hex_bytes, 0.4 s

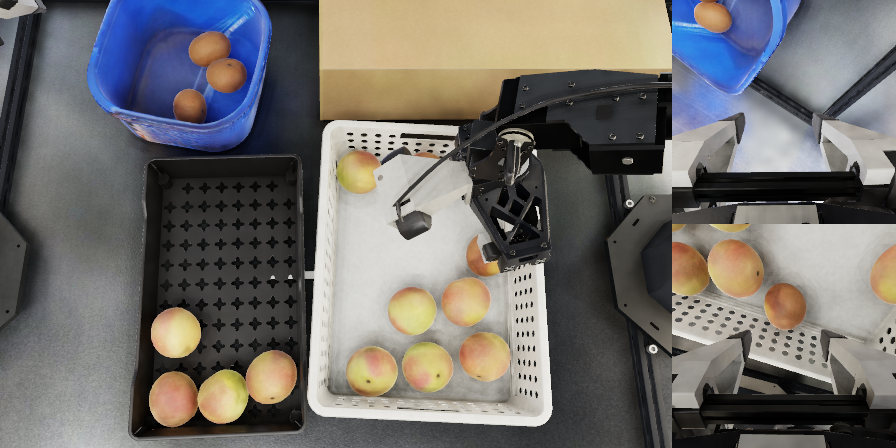R 185 588 169, 17 97 -15, -19 18 96, 60. L -330 508 369, 24 87 44, -84 41 -35, 61. Camera 691, 2 96 28, 100 -2 0

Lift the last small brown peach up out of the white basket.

7FE7FF7FE80580080B00080080080080080080001A
